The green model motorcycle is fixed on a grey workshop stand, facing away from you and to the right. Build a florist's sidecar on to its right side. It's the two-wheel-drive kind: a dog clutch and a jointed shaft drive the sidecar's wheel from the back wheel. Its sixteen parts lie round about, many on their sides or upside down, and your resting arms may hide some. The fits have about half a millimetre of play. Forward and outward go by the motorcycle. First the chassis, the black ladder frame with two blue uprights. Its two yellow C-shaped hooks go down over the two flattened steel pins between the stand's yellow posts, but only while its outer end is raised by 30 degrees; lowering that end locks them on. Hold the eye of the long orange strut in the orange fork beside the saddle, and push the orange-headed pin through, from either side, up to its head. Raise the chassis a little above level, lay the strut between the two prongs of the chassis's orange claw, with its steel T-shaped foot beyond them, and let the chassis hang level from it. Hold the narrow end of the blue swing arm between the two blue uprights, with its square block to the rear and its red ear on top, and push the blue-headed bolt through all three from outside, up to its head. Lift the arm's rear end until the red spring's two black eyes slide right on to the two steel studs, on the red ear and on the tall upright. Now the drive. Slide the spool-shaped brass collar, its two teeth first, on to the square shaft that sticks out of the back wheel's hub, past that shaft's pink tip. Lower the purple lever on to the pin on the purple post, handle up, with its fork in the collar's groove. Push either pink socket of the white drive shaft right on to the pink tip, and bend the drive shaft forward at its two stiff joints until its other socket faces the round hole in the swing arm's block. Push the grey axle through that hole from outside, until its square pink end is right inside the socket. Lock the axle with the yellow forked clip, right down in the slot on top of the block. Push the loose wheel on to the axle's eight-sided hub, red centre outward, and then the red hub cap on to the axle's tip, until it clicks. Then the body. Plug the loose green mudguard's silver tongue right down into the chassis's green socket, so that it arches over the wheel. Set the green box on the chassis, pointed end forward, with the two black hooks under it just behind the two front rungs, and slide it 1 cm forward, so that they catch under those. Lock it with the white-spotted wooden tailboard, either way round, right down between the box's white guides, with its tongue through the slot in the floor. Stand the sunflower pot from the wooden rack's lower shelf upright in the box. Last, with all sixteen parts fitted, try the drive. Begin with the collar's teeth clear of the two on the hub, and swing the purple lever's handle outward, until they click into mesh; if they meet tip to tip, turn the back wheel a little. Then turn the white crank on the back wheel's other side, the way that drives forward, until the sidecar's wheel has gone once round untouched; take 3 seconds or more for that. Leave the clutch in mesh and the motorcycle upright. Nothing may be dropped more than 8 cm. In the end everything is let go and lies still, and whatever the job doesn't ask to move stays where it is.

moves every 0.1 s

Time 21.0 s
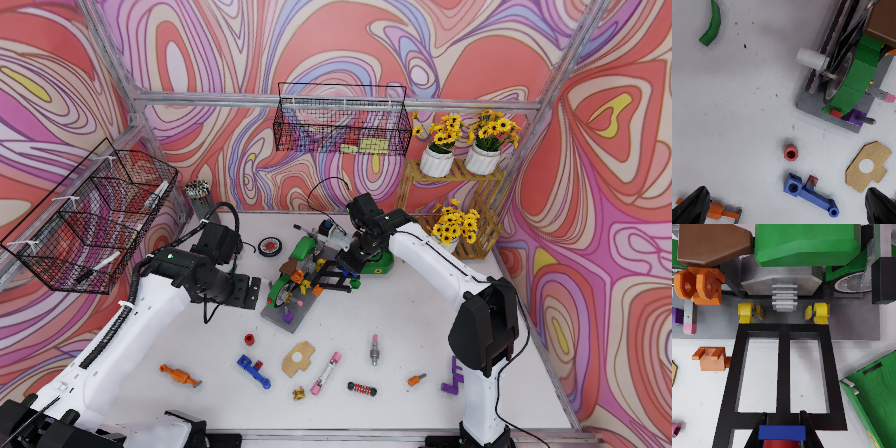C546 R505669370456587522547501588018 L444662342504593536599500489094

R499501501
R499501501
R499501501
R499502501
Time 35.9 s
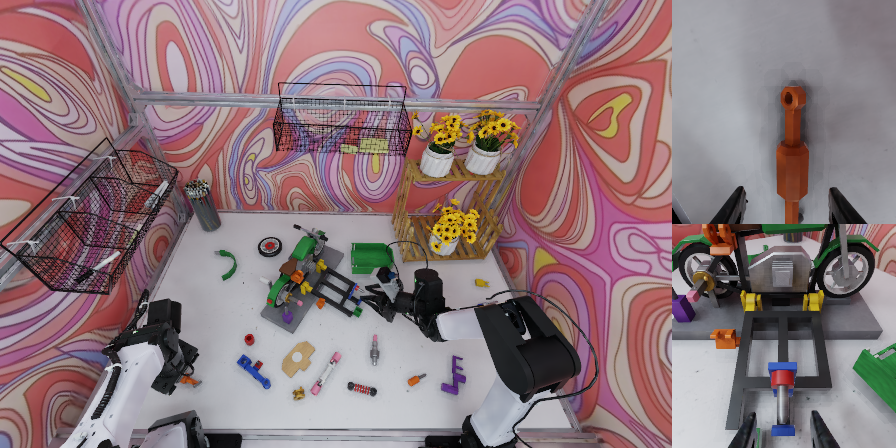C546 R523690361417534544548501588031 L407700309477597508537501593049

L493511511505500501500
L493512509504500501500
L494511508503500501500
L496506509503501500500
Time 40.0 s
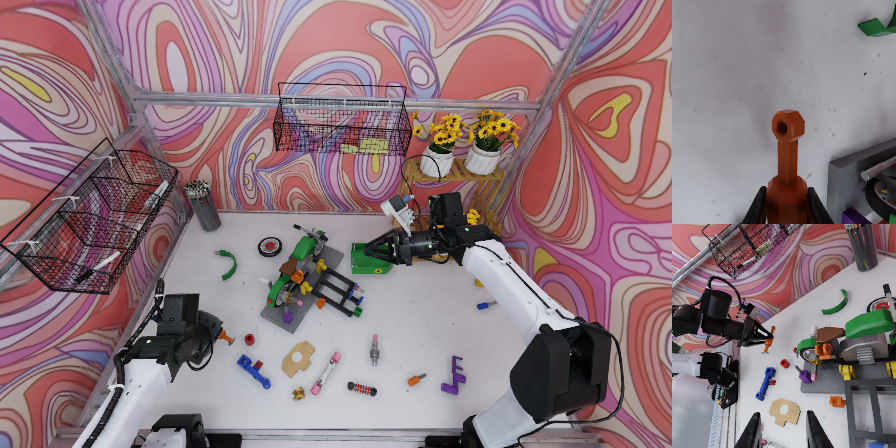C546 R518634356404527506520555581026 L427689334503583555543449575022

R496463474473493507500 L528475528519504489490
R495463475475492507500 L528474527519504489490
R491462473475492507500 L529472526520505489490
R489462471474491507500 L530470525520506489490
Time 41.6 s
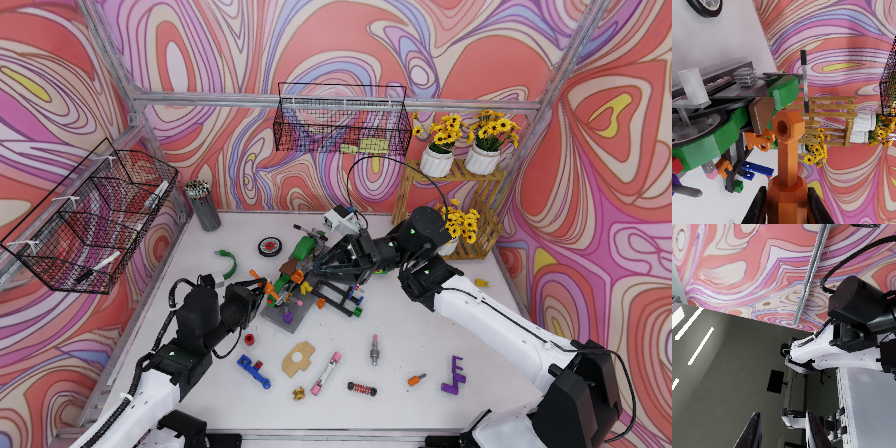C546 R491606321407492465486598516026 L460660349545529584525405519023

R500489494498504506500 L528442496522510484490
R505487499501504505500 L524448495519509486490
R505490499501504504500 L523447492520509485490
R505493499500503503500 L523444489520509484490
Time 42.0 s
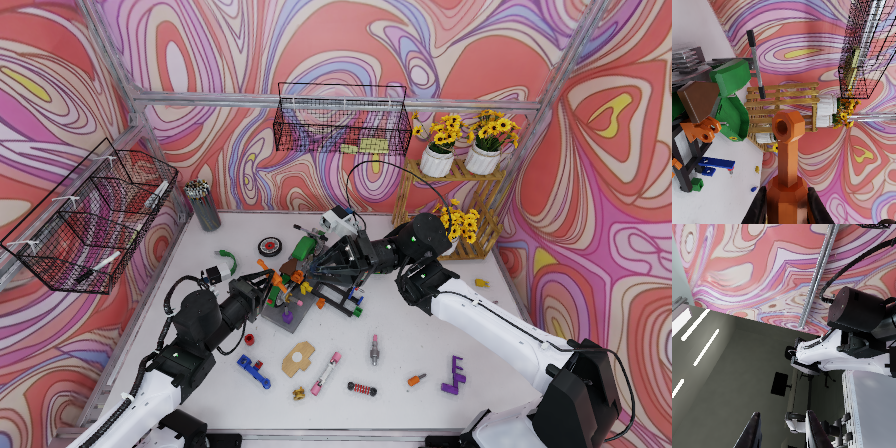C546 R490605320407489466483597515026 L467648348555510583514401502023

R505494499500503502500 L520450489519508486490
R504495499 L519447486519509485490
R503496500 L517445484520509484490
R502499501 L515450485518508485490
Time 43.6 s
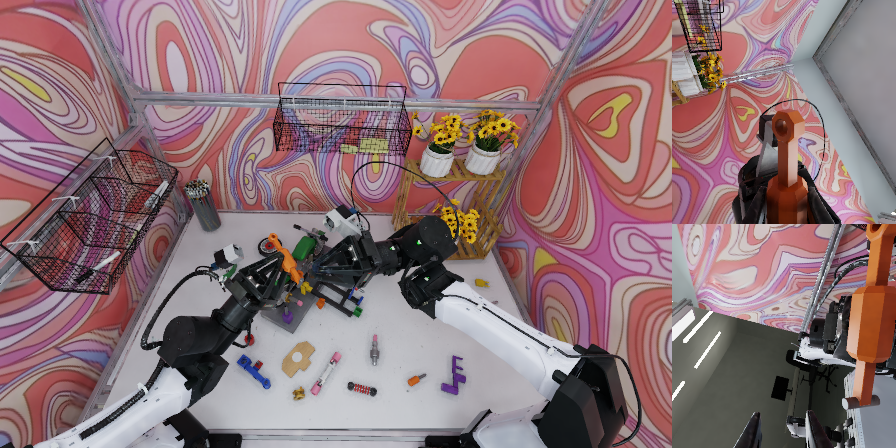C546 R491603319406487468481597516026 L479611333563449559470414458023

L497462480512505488490
L497463481511505489490
L497466482510505489490
L496468483510504490490
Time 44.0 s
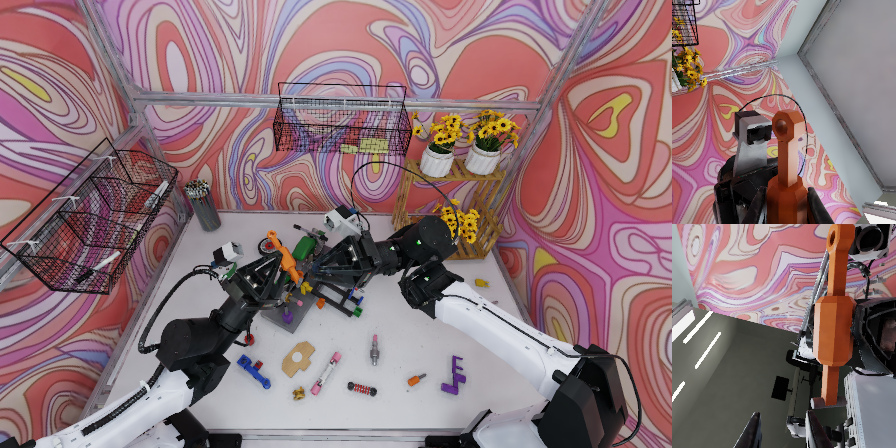C546 R491603319406487468481597515026 L479606330562443554465418454023

L497470484509504490490
L497470484509504491490
L497470484509504491490
L496473486508503492490
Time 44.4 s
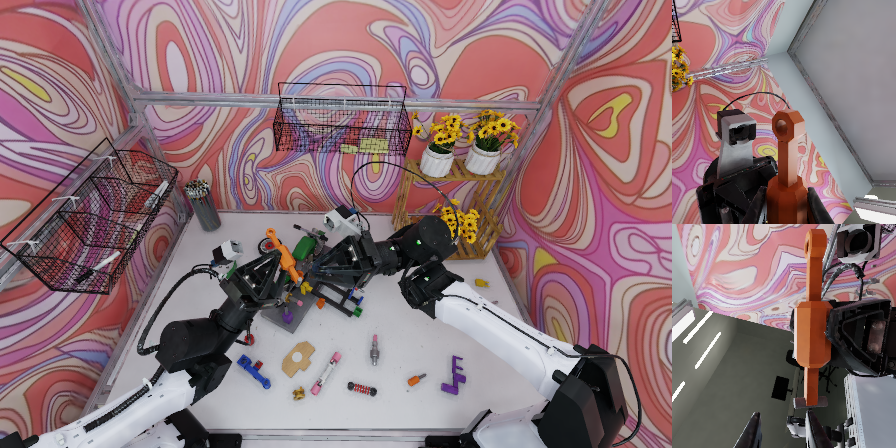C546 R491603319406487468481597515026 L479603329561439551462421452023

L496477488506503493490
L496480489505503494490
L497481490505503494490
L497481490505503494490
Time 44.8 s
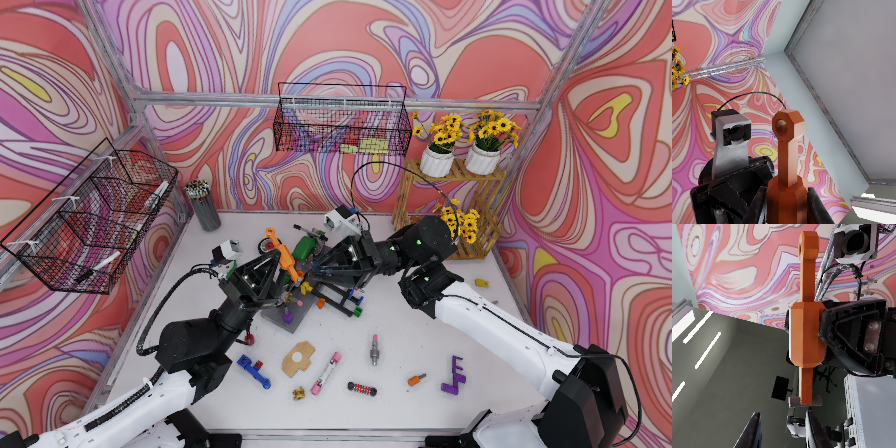C546 R491603319406487468481597515026 L479602328560438550460422451023

L497481490505503494490
L497484491504502495490
L498490494503501497490
L499496497
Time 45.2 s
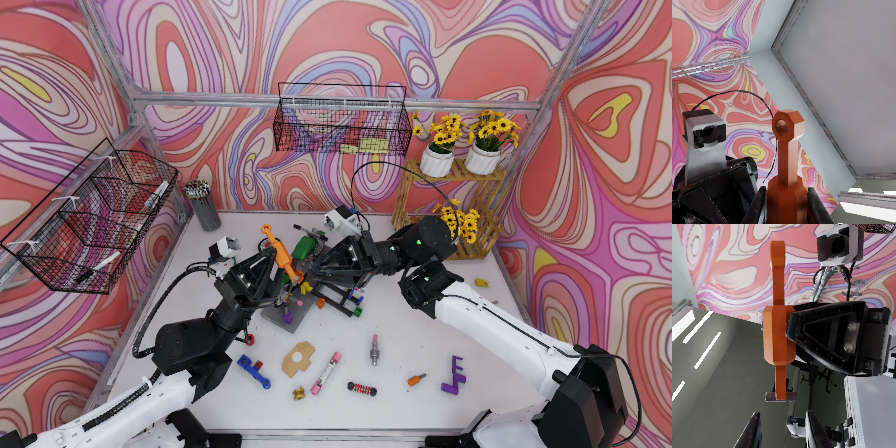C546 R491603319406487468481597516026 L479598326558433546456426449023

hold
hold
hold
R494496500500500503500
R488492500500500505500
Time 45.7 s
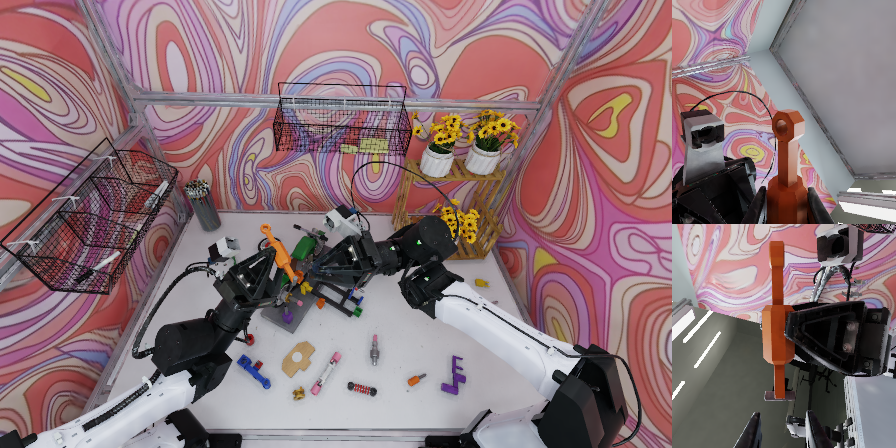C546 R491603319406487468481597516026 L479598326558433546456427449023

R483492499499500504500
R480495499498500503500
R482495499
R484494500499501501500
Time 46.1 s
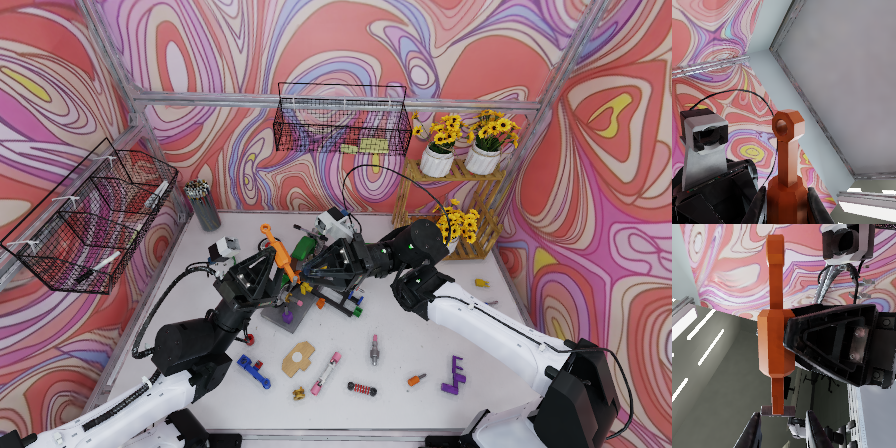C546 R487603317407485467479597515026 L478598326558433546456427449023

R487494502
R487494502
R487495501
R486495499499500501500
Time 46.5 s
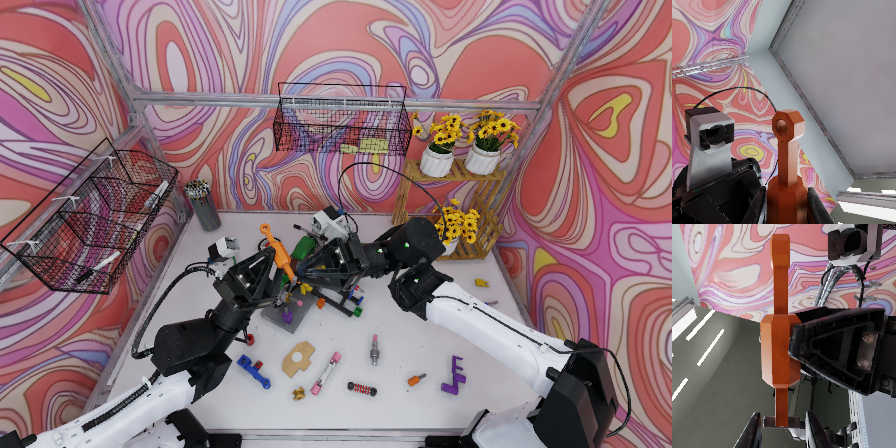C546 R485602316407485467479596516026 L478597326558433546456427448023

R488496500
R490496502
R492496503
R493496503
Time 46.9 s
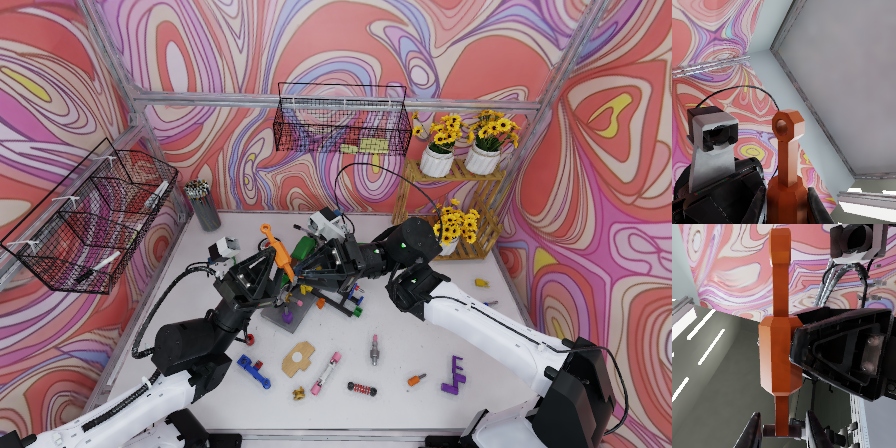C546 R484602316407485466479597515026 L479598326558433546456426449023

R493496503
R493496502
R494497502
R497498501
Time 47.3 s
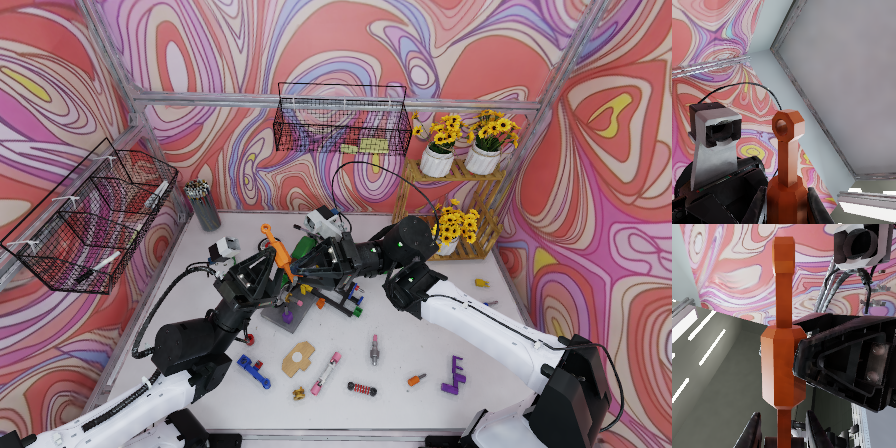C546 R482601316407484467478596515026 L479598326558433546456426449023

R499499501
hold
hold
R500499500500500500474
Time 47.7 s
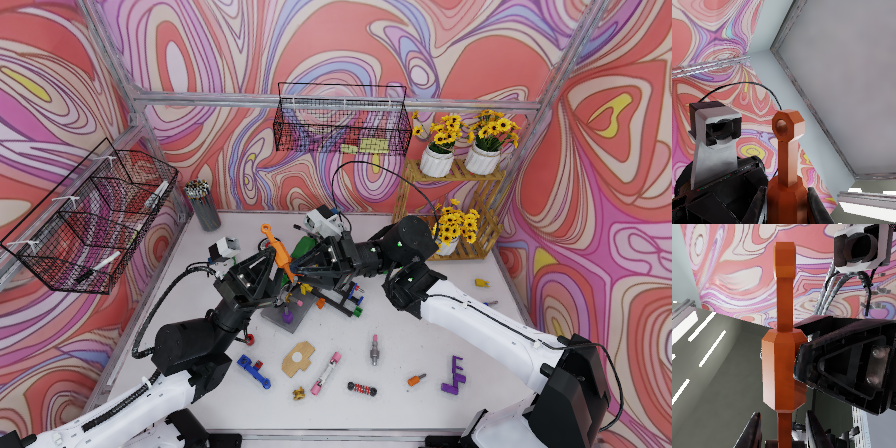C546 R482601317407484467478596515017 L479598326558433546456426449023

R500499500500500500474
R500500500500500500491
R500499500501500500494
R500499500500500500494
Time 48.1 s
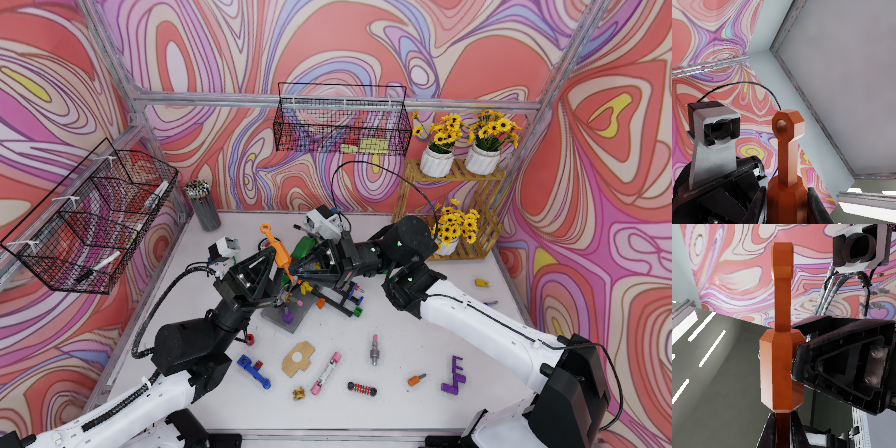C546 R482601317407484467478596515007 L478598326558433546456426449023

R500499500500500500494
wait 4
L500501501500500500514
L500501501500500500514
L500501501500500500512
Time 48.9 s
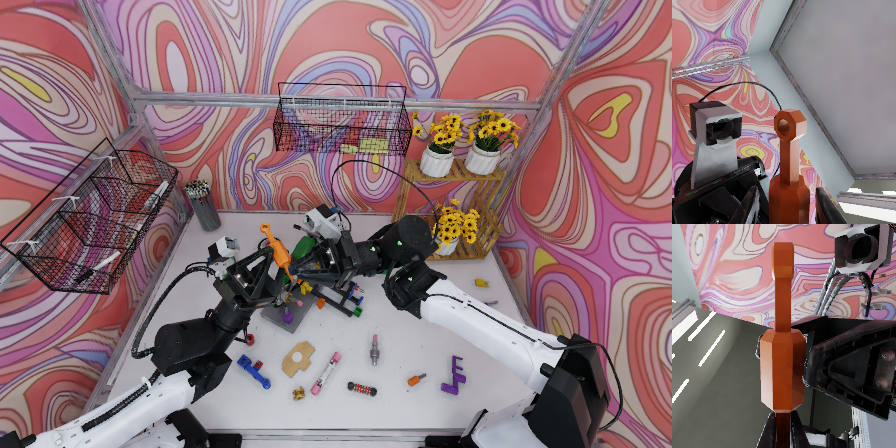C546 R482601317407484467478596515007 L478598326558433546456427449033

hold
hold
hold
L498504496
L494508492500502500500
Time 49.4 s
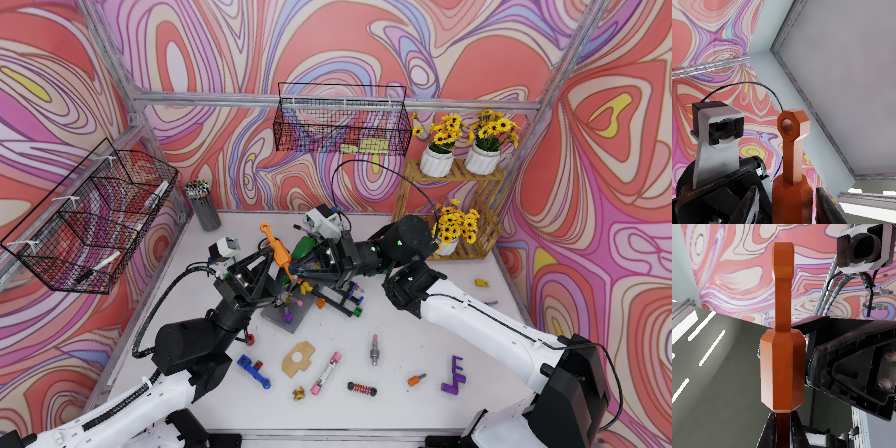C546 R482600317407484467478596515007 L478598326558433546456426449034

L491512490
L490514490
L492513492
L493512494499501500500
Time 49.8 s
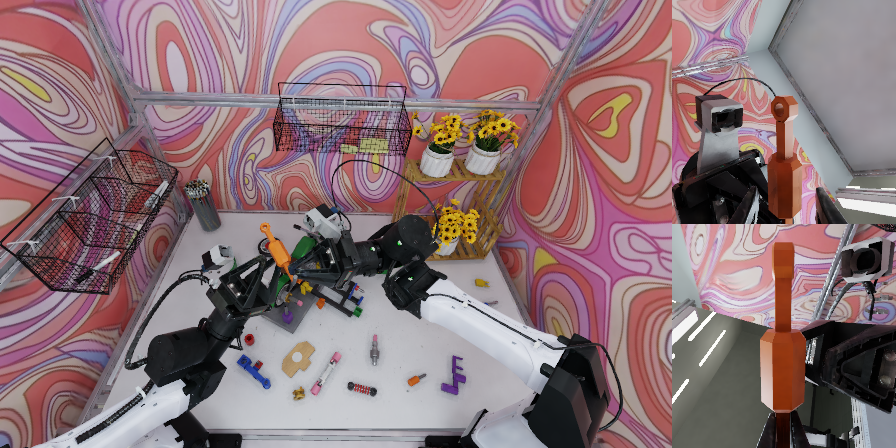C546 R482600317407484467478596515007 L475600323558432546456427448034

L494512495
L494511496
L494511496
L495511496
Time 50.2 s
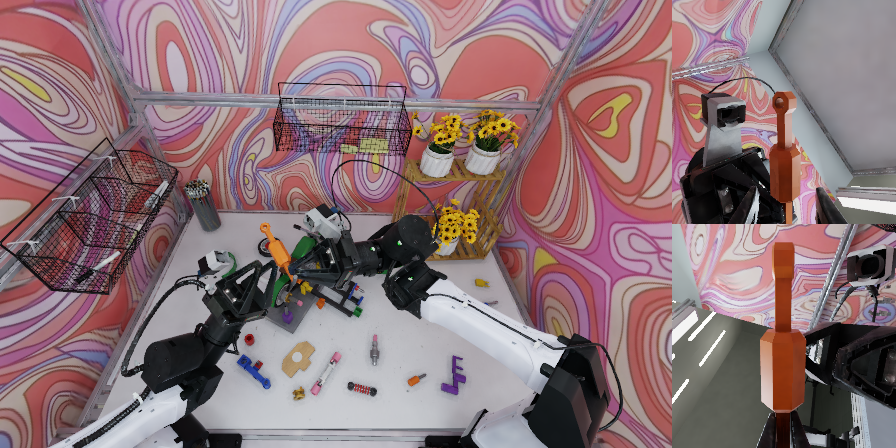C546 R482600317407484467478596515007 L474602322557432546456427447034

L497509496
L498507498
L499506499
L500506499
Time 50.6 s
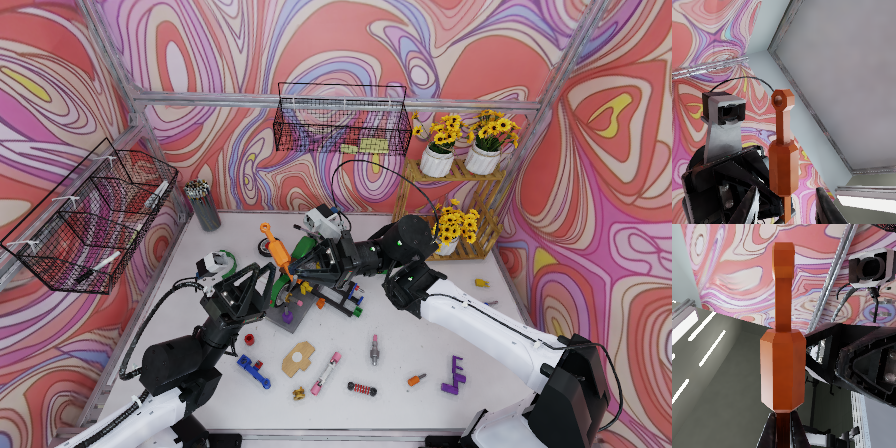C546 R482600317407484467478596515007 L473603321557432546456427447034

L500506499
L500506499
L500505499
L500503500
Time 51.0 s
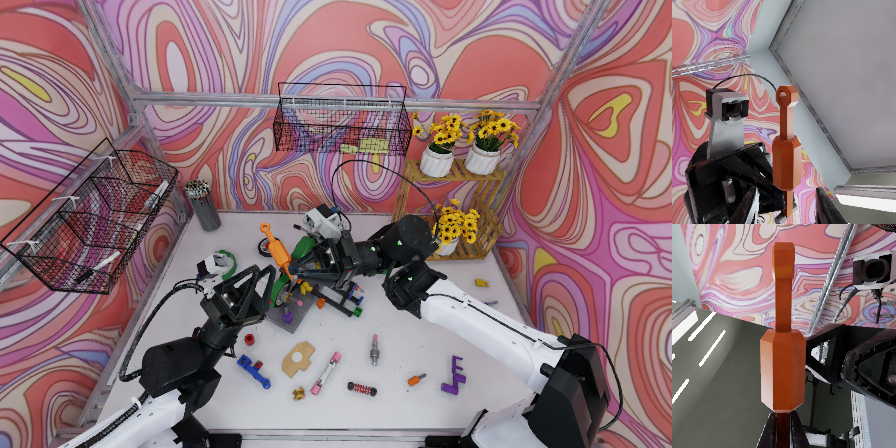C546 R482600317407484467478596515007 L473604321558432546455427449034

hold
hold
hold
hold
R504508507504501498494 L506511497501499504506
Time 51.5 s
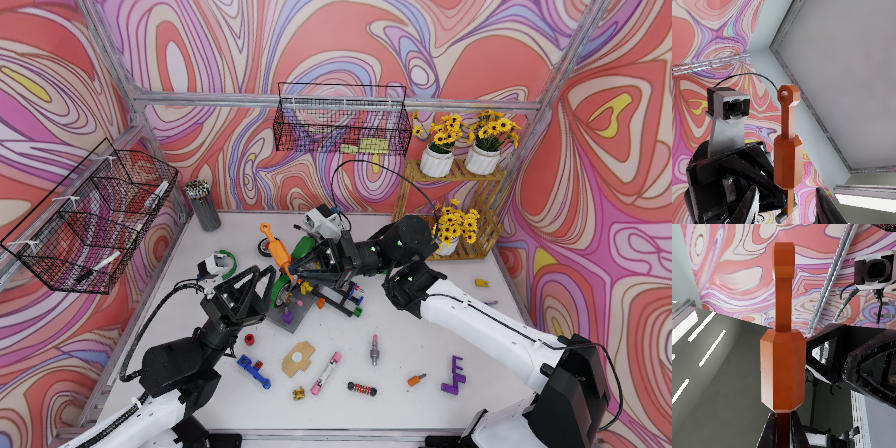C546 R482601317407484467478596515007 L473605321558433546455426449034

R508514514507502495494 L513522494503500509506
R512526520513503492494 L521532492506500515505
R515533522517503489494 L527534489509500519500
R512524514515501491494 L522522490509500515500
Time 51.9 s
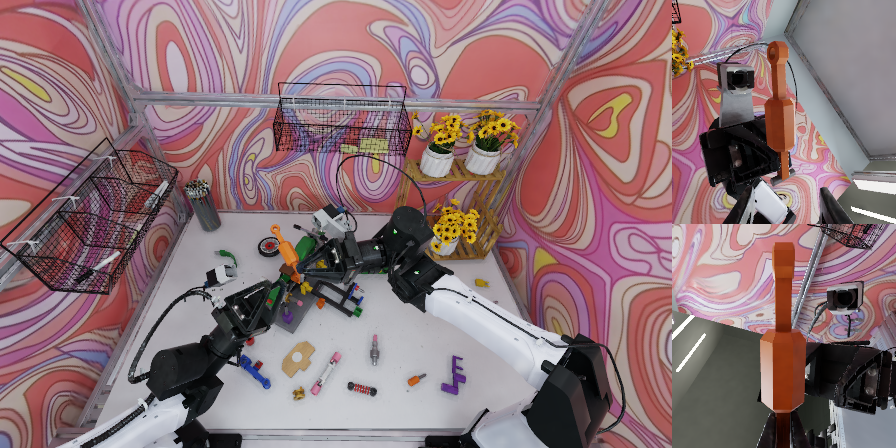C546 R485609323404495471488596523007 L478614319567440544464423448038

R513524511517500491494 L524523490510500517500
R513529512519500490494 L526525490511500519500
R512524509516500492494 L522522491510500516500
R513530512516500491494 L526527493509500518500
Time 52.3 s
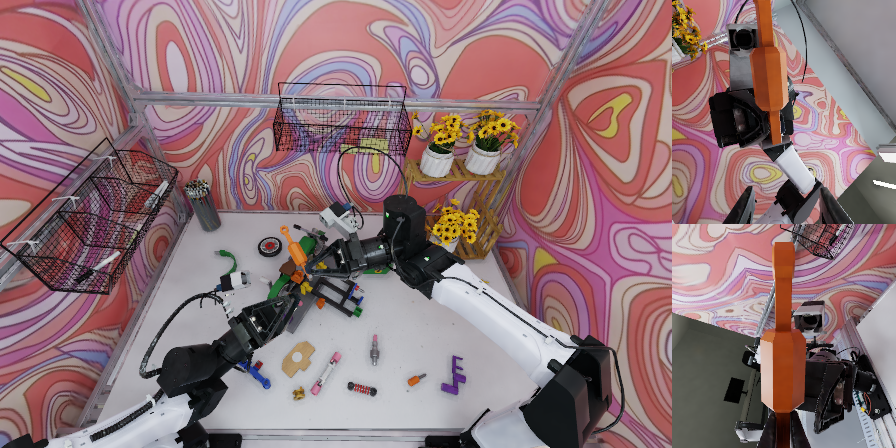C546 R488616327404508474497592538007 L484621317576447538476422442038

R513536514517501489494 L529532494509499520500
R511527512515500491494 L525527494508499517500
R512529514516501491494 L526531495508499519500
R513531513518501490494 L528533495509499520500
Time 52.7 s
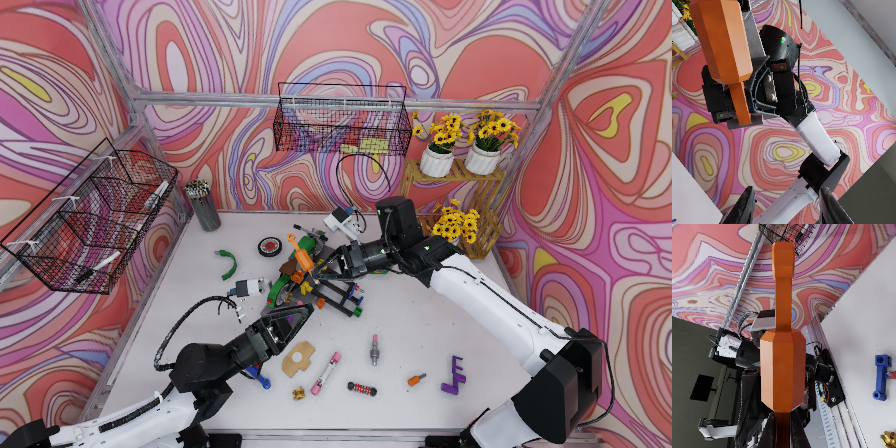C546 R490626332405522479509586550007 L491629315584458534487424437038

R512524512515501492494 L524528496507499517500
R512526514516501491494 L526531496508500519500
R513528516518501491494 L527531495510499520500
R510520514515501493494 L524525496509500517500
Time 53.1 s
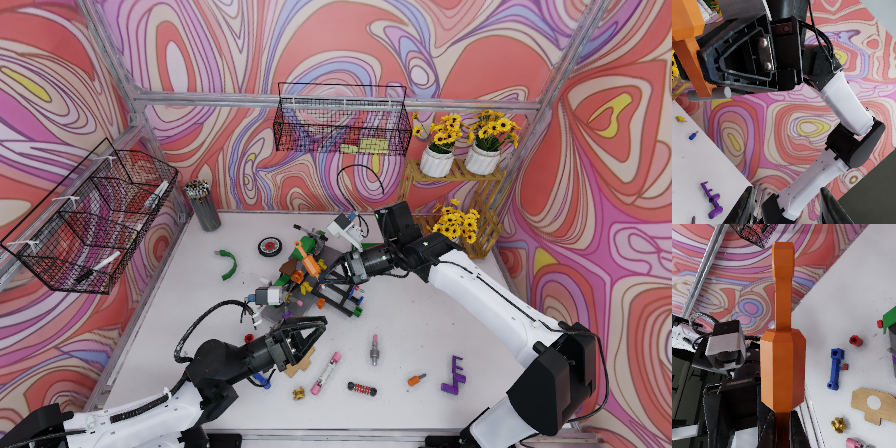C546 R494636336407535486520577561007 L499640313591472531500426433038

R511524516516501492494 L526525496509500518500
R512528517517502491494 L527524497511499518500
R510525514514501492494 L524516497510499515500
R511531516514502491494 L525521498511499517500
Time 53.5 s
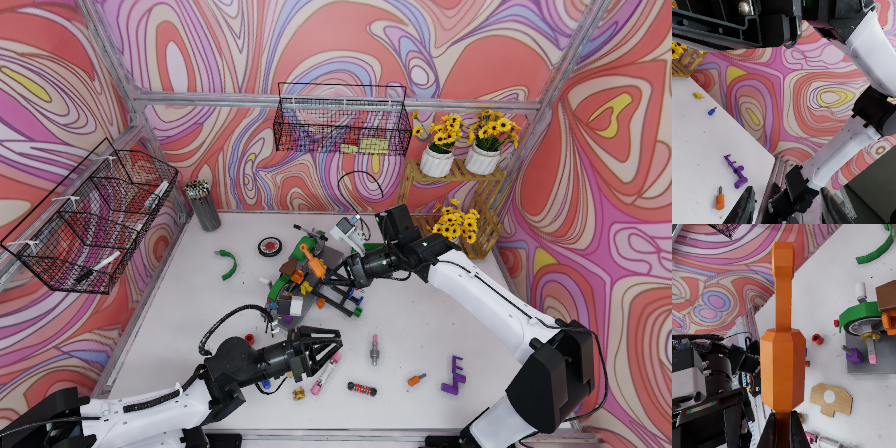C546 R496644340411545494528564571007 L506649310596487526510431428038

R511533518516502490494 L527523500511498518500
R510527516513501492494 L523518500510498515500
R510528519515502492494 L525522500510498517500
R510529521518502492494 L526523500512497518500
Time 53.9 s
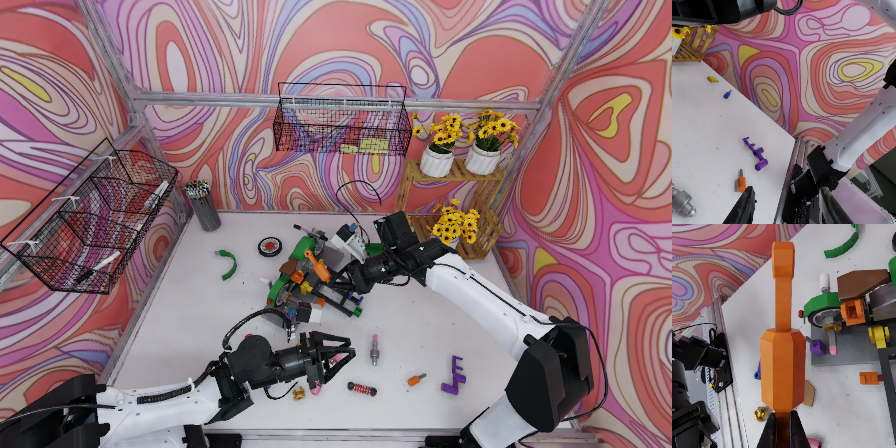C546 R499654344417555503537552577007 L513657309597501524520439423038

R508525517514501493494 L523518501510498515500
R509524519516502492494 L524522501511498516500
R508523523519502492494 L526525501511498518500
R507521519516501494494 L524519500510498515500
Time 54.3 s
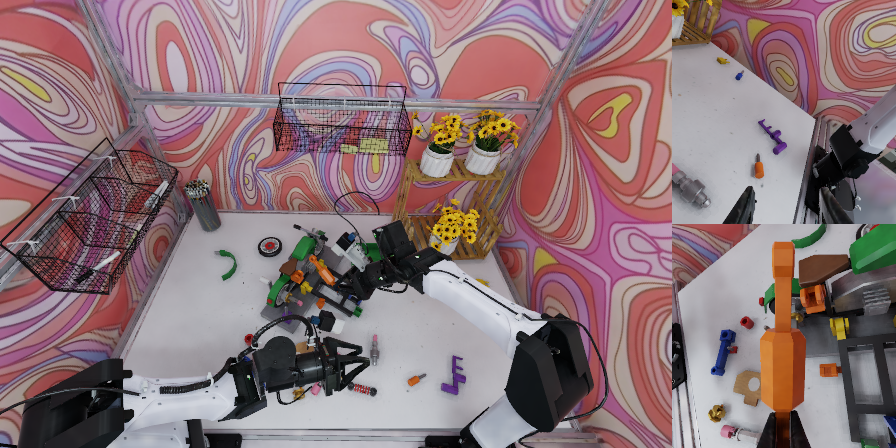C546 R503664349424563513544536582007 L520665307596515524528449419038

R507524520516502493494 L525521500511499517500
R506524523519502492494 L525524501511498518500
R505520520516501493493 L522519501510499515500
R503524521514501494493 L523522500510499516500
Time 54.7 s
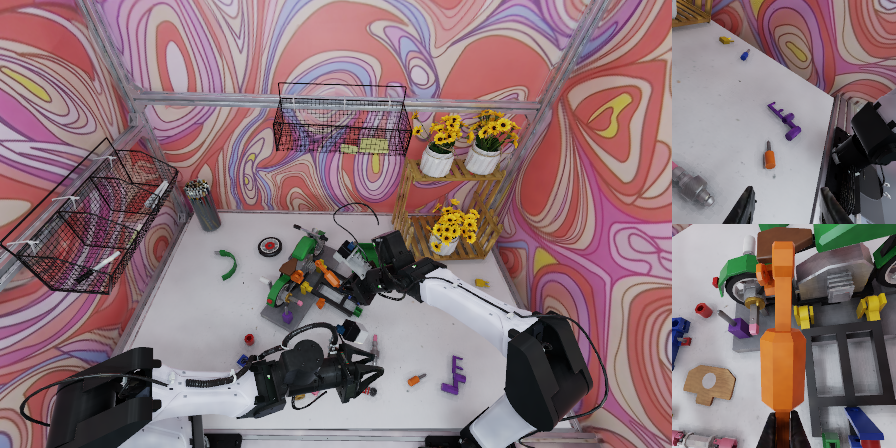C546 R506673354431568525550520584007 L527672306593528524534459415038

R500527522513500496493 L522524500511499517500
R498527519510499497493 L523521500510499516500
R497518513507499498493 L525525499510499518500
R496503509506498501493 L526528499511499520500
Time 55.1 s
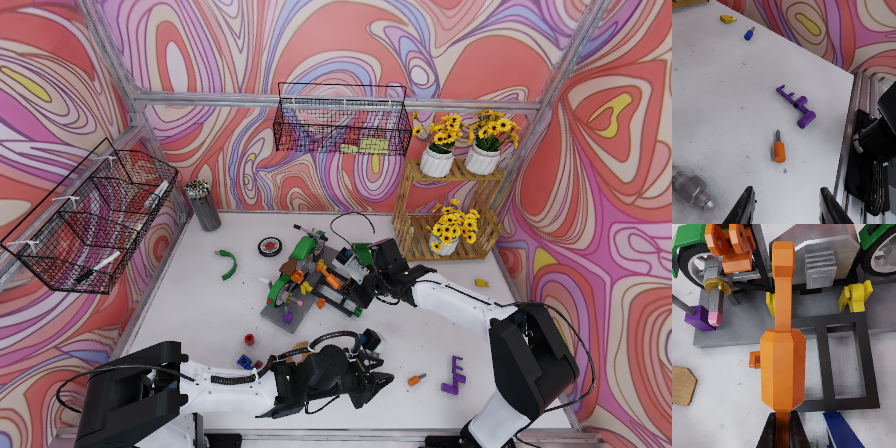C546 R507682358436570530552512584007 L534680305588540525539471413038

R496494506505498502493 L522523500510499517500
R496494503503497503493 L521526499510500518500
R496496501502497502493 L519526501510499519500
R496496500501497502493 L520524500510500517500
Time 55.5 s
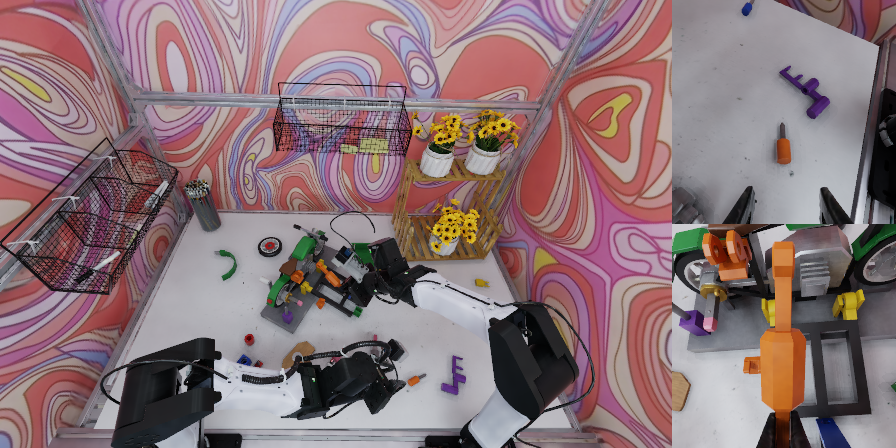C546 R507681359435569532552509585007 L541687304581552528542483411038

R497497500501498502493 L518522499509500514500
R497498499 L513520500507500511500
R498498499 L512517501506499509500
L512512501506500507500
